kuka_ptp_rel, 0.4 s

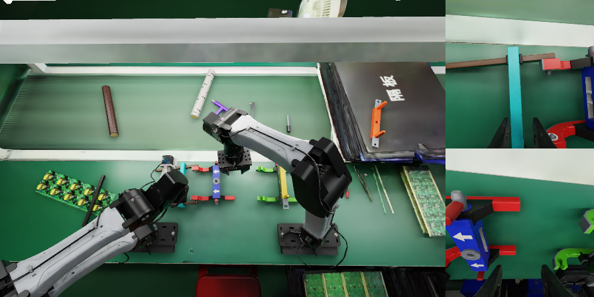R joints 47 113 87 -78 -8 39, 199 -26 92, -26 -6 -96, 11 -99 4, 44. L joints -47 44 23 -44 -14 -45, 156 167 71, 47 -13 -87, -2 -99 14, 27. Camera 3 5 773, 38 2 -92, 1 -100 -2

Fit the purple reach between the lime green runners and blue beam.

R: GRIP(44.3)
L: PTP_REL {A1 -0.41, A2 -0.70, A3 -0.34, A4 0.13, A5 -0.23, A6 -0.41}
L: GRIP(28.3)
